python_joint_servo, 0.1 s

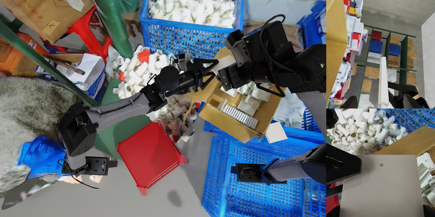R joints 38 99 121 -81 10 7, 327 -178 325, 49 18 -85, 45 -89 8, 86. L joints -54 119 91 32 10 -105, 353 -129 302, 44 -90 4, 19 14 97, 54. Camera 37 25 803, 31 3 -95, 4 -100 -2
right.servo_j([0.666, 1.731, 2.110, -1.406, 0.178, 0.120])
right.gripper.move(0.086)
left.servo_j([-0.939, 2.085, 1.581, 0.564, 0.166, -1.831])
left.gripper.move(0.054)

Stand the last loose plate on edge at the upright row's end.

right.servo_j([0.664, 1.749, 2.102, -1.399, 0.175, 0.119])
right.gripper.move(0.071)
left.gripper.move(0.015)
